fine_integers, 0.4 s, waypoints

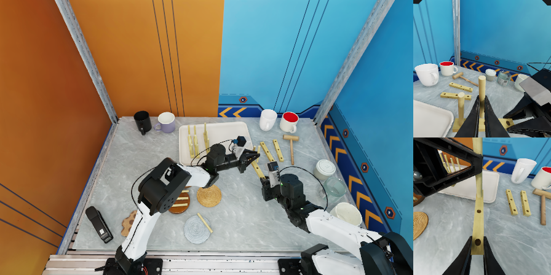R 309 -187 93, 81 28 -51, 34 -94 1, 18. L 381 -152 168, 28 -96 2, -95 -27 15, 8. Camera -129 51 874, 65 0 -76, 0 -100 0
30877,-18731,9314,-25595,-4531,-14623,1763,38112,-15233,16831,14471,-9248,13147,795

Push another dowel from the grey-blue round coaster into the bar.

30702,-18662,8906,-25557,-4564,-14526,0,37643,-15507,15767,14629,-9378,12869,0
